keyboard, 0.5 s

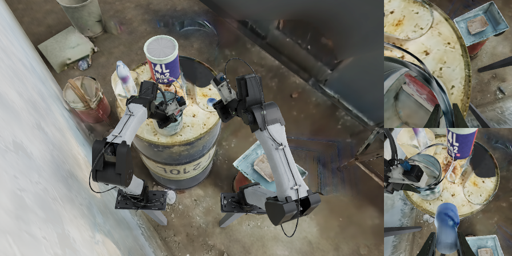R 89 673 456, -46 68 57, 78 1 62, 25. L -79 845 498, 55 81 23, 37 1 -93, 16. Camera 1861, 0 88 47, 100 0 0

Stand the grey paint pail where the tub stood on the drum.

R> x25 L> z15
